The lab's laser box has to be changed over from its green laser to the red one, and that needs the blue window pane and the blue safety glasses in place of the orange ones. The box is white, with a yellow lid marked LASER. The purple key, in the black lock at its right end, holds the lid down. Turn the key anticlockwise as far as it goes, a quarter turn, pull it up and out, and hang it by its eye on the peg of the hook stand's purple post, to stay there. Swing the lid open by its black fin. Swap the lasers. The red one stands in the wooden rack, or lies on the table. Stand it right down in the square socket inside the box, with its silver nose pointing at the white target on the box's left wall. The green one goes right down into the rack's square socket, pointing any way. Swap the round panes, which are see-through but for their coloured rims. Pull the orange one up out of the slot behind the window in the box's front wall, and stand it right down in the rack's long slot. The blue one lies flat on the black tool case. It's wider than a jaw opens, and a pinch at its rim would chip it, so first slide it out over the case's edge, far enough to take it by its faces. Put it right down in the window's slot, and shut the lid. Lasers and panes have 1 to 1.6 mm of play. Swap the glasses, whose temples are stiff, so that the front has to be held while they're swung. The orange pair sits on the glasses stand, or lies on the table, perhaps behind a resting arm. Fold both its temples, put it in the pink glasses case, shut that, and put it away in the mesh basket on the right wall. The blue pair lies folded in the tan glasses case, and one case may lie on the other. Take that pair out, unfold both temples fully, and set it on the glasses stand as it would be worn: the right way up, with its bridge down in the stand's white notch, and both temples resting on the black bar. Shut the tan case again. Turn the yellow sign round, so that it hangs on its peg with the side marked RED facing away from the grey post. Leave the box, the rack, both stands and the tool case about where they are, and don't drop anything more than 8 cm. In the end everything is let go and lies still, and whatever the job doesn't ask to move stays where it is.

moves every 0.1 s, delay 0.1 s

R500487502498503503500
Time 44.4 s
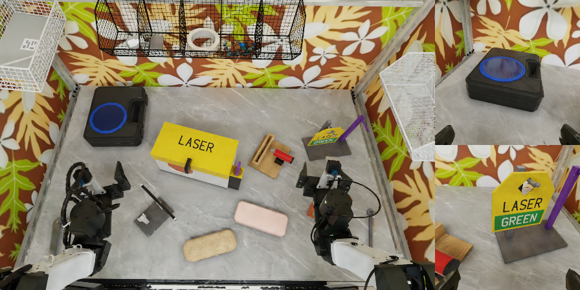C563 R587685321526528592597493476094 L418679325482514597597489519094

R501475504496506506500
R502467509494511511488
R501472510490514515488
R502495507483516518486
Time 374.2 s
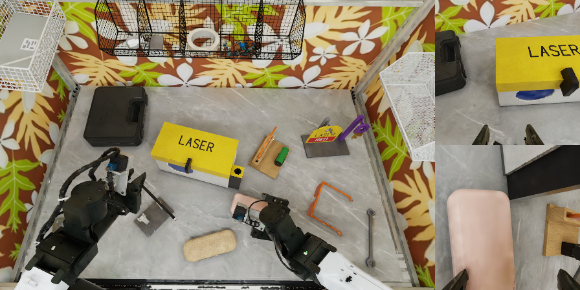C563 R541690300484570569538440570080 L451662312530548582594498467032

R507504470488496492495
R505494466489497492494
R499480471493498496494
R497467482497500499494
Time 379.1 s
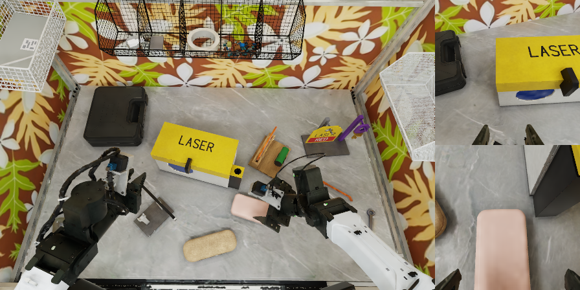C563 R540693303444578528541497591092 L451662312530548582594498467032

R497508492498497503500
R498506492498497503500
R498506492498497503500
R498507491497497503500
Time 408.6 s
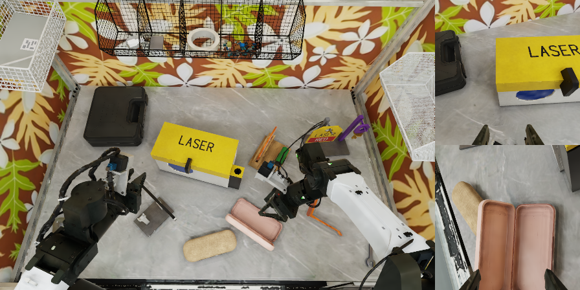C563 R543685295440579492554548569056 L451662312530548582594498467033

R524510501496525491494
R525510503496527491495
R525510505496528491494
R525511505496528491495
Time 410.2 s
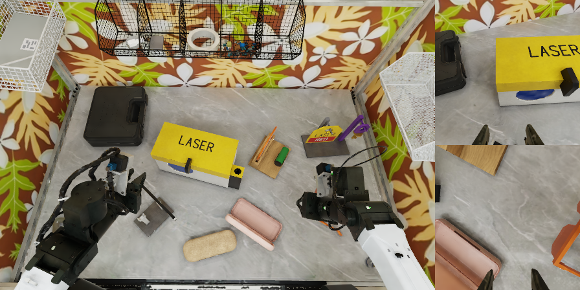C563 R570686291484594529596522483035 L451662312530548582594498467033

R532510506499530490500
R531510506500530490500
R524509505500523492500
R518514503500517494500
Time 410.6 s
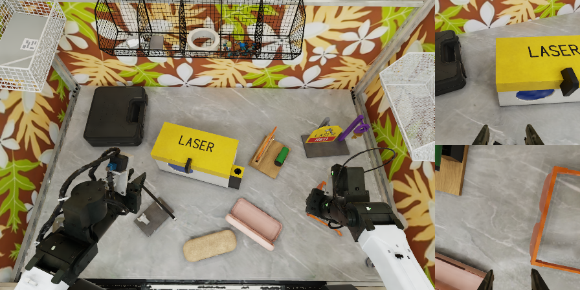C563 R575686291499595531590514459035 L451662312530548582594498467033

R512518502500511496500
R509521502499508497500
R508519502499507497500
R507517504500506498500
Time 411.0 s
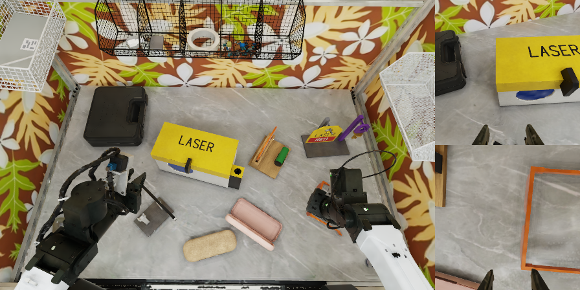C563 R577688291505595530586511451035 L451662312530548582594498467033

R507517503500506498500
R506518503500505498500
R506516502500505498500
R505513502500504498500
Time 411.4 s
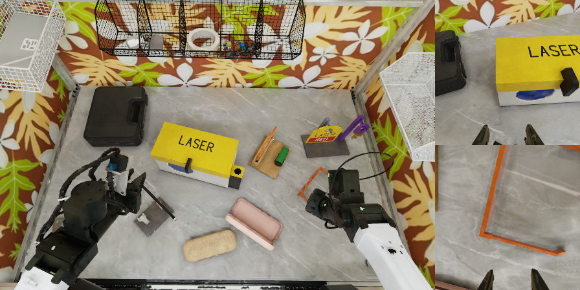C563 R578691291506595530585511449035 L451662312530548582594498467033

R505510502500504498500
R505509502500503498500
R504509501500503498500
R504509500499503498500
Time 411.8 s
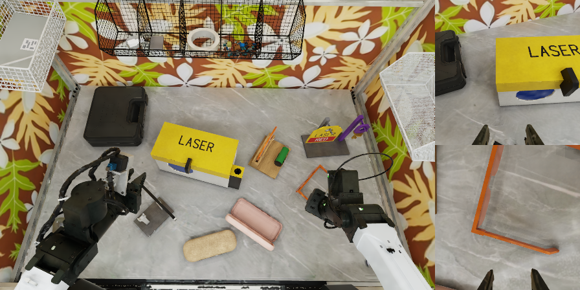C563 R578692292506595531585511448035 L451662312530548582594498467033

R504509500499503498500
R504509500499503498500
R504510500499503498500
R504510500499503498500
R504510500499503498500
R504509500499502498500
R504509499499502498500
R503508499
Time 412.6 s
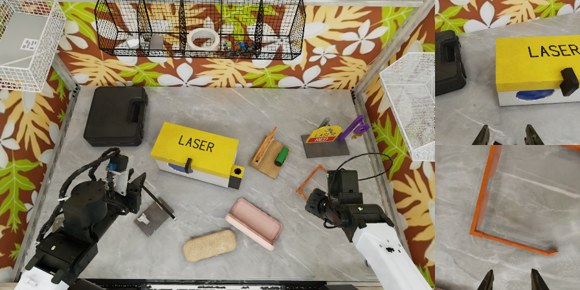C563 R579693292507595530584510447035 L451662312530548582594498467033

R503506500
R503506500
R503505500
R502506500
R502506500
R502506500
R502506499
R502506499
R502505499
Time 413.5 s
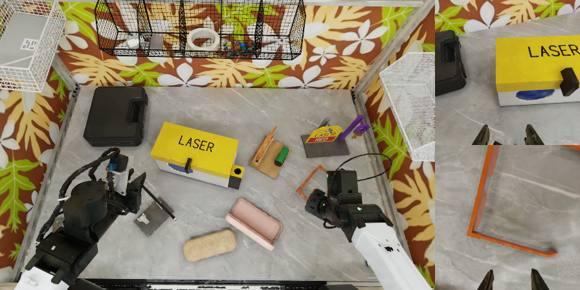C563 R579693292508595530584510447035 L451662312530548582594498467033

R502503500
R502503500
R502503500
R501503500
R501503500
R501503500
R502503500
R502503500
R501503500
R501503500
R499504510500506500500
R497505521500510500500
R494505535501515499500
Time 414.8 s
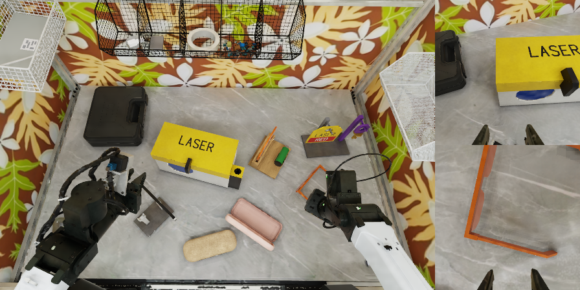C563 R579694292509595528583509445035 L451662312530548582594498467033

R492499544504517499500
R493495544506518499500
R496499536505517499500
R497503528504514499500
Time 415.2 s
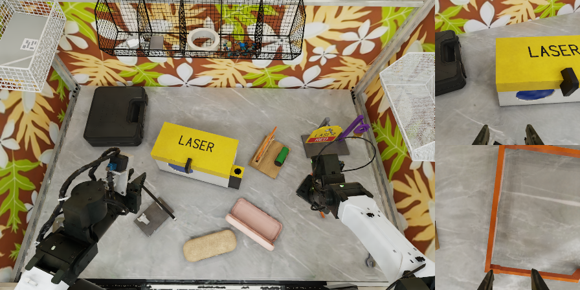C563 R575696303513596526573508433035 L451662312530548582594498467033

R498506522503511499500
R498504517503508499500
R499503513503506499500
R499503510503504499500
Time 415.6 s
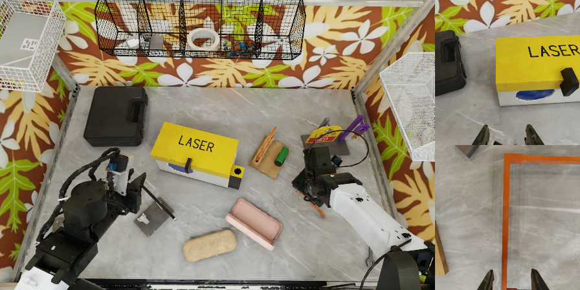C563 R574699307516596525568508427035 L451662312530548582594498467033

R500505508503502499500
R499507506
R499509504
R500512501
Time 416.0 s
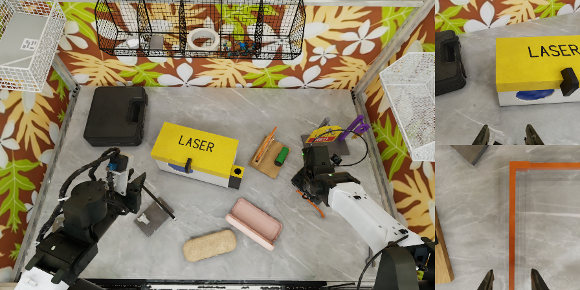C563 R573700309516595527566510426035 L451662312530548582594498467033

R500511500
R500508500
R500505500
R500504499
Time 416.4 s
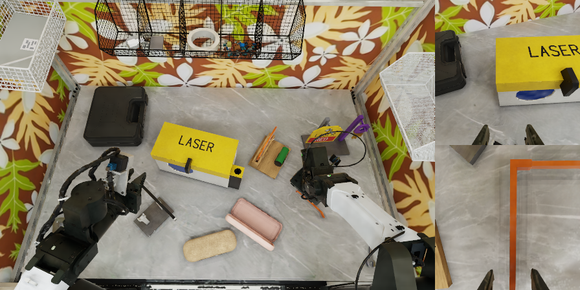C563 R573702310516595528566511426035 L451662312530548582594498467033

R500505498
R500505498
R500505498
R501505498
R501505498
R500504498
R500504498
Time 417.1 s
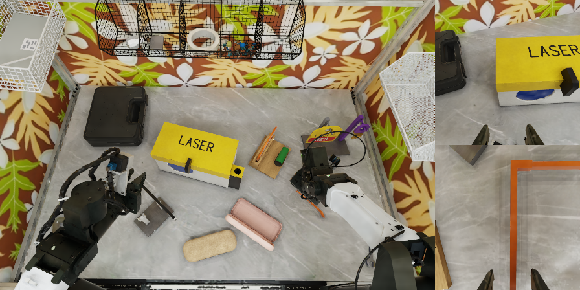C563 R573702310516595528566511426035 L451662312530548582594498467033

R500503498
R500504498
R500503498
R500503498
R500503498
R500503498
R500503498
R501503499
R501503499499500499466
R501502500500500500466
R500501500500500500488
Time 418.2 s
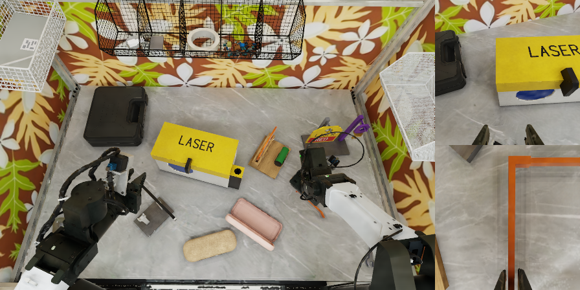C563 R573703309517595527566510426009 L451662312530548582594498467033

hold
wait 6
R500489500 L508498499499503499500
R500477500 L516495499497505497500
R495465497503499501497 L526492498495508495506
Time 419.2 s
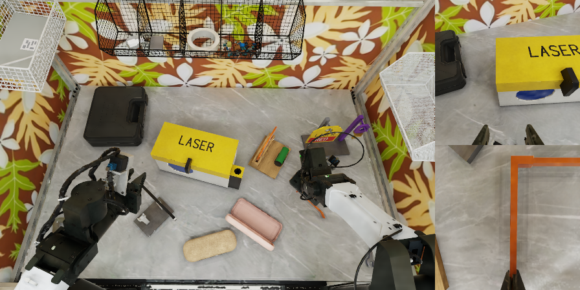C563 R574703309517595527566509425005 L451662312530549582594497467033

R489453497507497502497 L534488497494510493506
R479450494514495503497 L538486496493511492508
R472452492518493504497 L538487495492511492505
R476465491516494504497 L531491495492509493500
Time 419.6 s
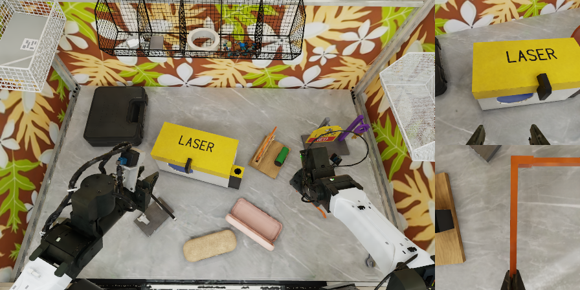C563 R569693307515593534569515429005 L461659312540551576591491459041

R477471489516495504497 L531491494492509493500
R476470491518495505497 L533491493492510493500
R477470494517495505497 L530491493493509493500
R476465496520495506497 L531490493492510493508
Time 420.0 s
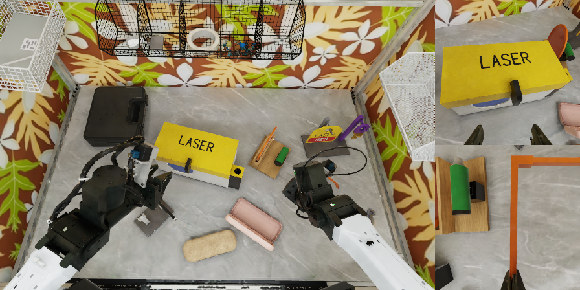C563 R561687301507588546575526439005 L470657311549553569586483452043

R474463497521495506497 L533490493492510493508
R477468496519496505497 L531491494492510493505
R476465496520496506497 L533491493492510493505
R475463496522496506497 L533490492492510493500
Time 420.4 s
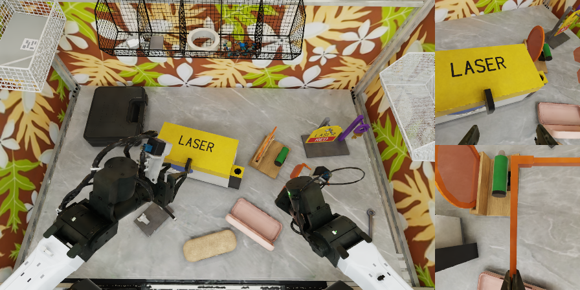C563 R553680298499580560578538450005 L479654311558554561580475446052

R478466496520496506497 L531490493493510494500
R477463496521497507497 L532489493492510493500
R476460496522497507497 L533489492492511493500
R477463496520497507497 L531491492492510493500
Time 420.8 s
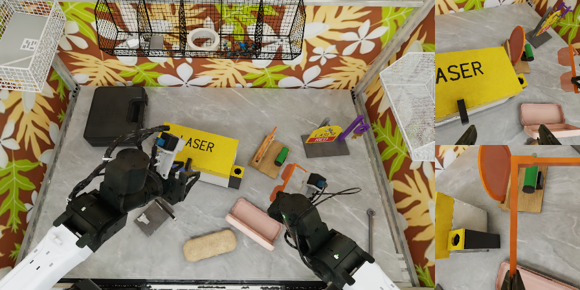C563 R543674294490568573581549466005 L489651310567554551573466440055

R478461496521497508497 L535489491492511493505
R478459496522498508497 L538488491491512492505
R477461495521497508497 L544485491490514491500
R480461496519498509497 L545485490489515491500
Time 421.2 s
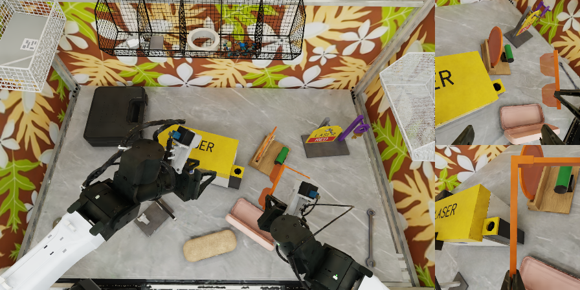C563 R534668291480555581581556482005 L500648309576552540564457436059

R488466500516500508497 L545486489489515491500
R492470501513501507497 L544486488489515491500
R496475503510501505497 L532491488491511493500
R499479503508501504497 L528495490492509495500
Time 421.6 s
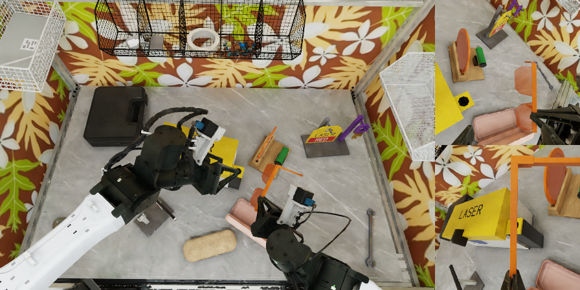C563 R531665290477547585579560488005 L512644307583549527553448433059

R500483503506501504497 L527498492494507496500
R500484503506501504497 L523498495496506497500
R500485502505500504497 L522501496497505497500
R500486502505500503497 L520500498498504497500
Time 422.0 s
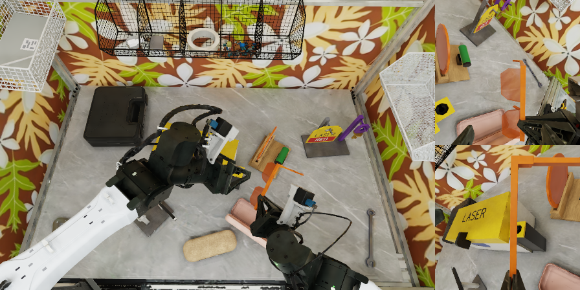C563 R531663291478545587579561489005 L518645306585548520548443434059

R500486502505500503497 L521498499499503496500
R500486502505500503497 L518496499499503497500
R500486502504500503497 L515496499500502497500
R500486502504500503497 L514496500500502497500
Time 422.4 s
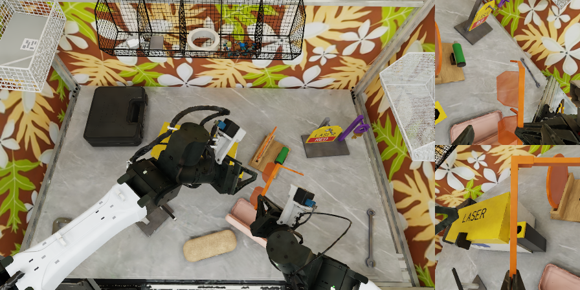C563 R531664291478544587579561489005 L522646306586548518547441434059

R500485502504500503497 L514498499500502498500
R500485502504500503497 L515500500
R500485502504500503497 L515499501
R500485502504500503497 L513498501
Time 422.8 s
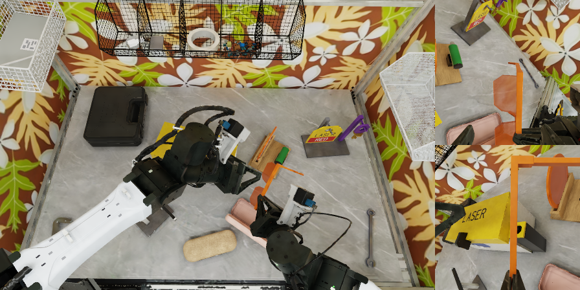C563 R531664291478544587579561489005 L525647306586548517546440434059

R500485502504500503497 L510497500
R500486502504500503497 L507496500
R499488502504500503497 L507496500
R499491502503501503497 L506496500
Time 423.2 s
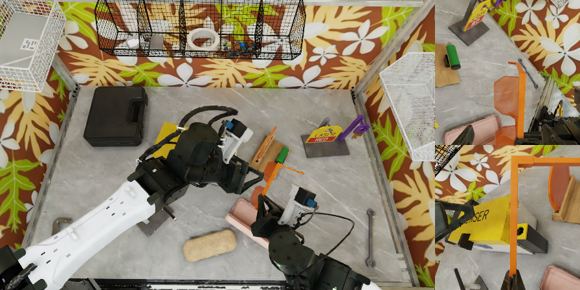C563 R531662291477543587578562491005 L526647306586548516545440434059

R499494502 L506496500
R500495501 L506496500
R499496501 L506496500
R499497500 L506496500
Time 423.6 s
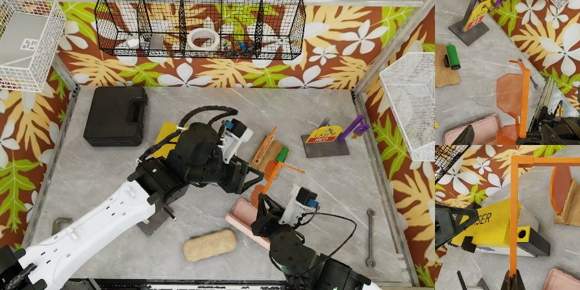C563 R531661291477541588577563491005 L526647306587547516545440434059

R499496500 L505497500
R499497500 L503499501
R499497500
R499497500
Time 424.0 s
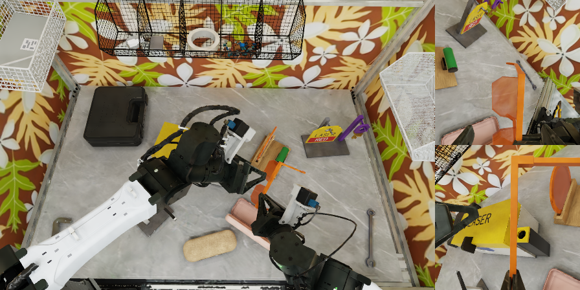C563 R531661291477541588577563491005 L527646306587547516544440433059

R499497500
R499497500
R499497500
R499498500
R499498500
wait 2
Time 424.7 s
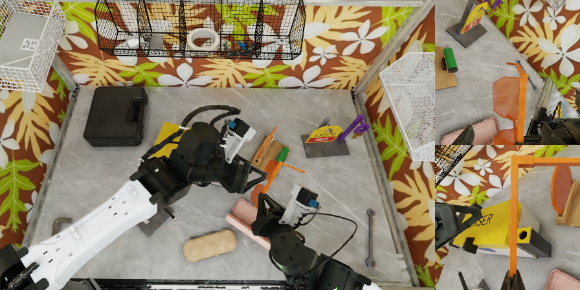C563 R531660291477540589577563491005 L527647306587546516544440433059

L505502500501501500500
L510504500
L515508501
L517509500
L515507501501501500500
L512504502
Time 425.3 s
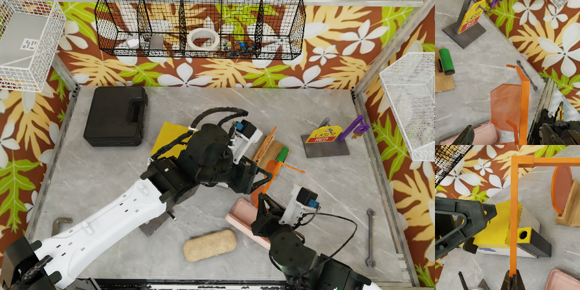C563 R530660291477540589577563491005 L532649306587547515544440433059

L510502502
L509502501
L509503501
L509504501
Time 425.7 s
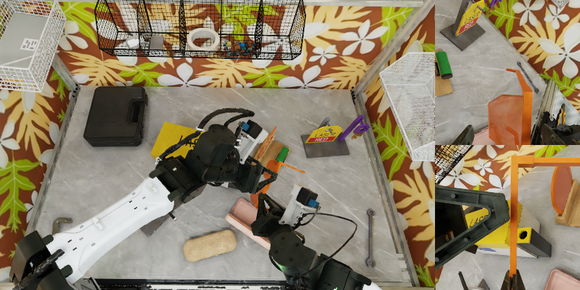C563 R530660291477540589577563491005 L535651307587547515544441432059

L508504501
L505502500
L503500499
L502499499
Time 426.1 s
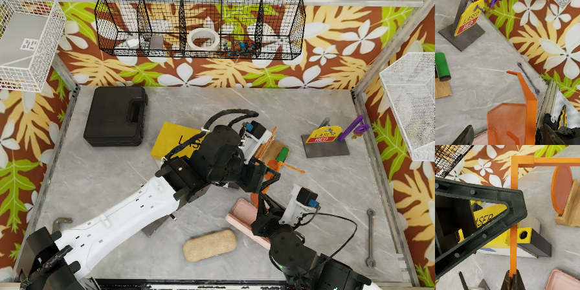C563 R530660291477540589577564491005 L537652308587547515544441432059

L502499499
L501500498
L501501498
L501501498
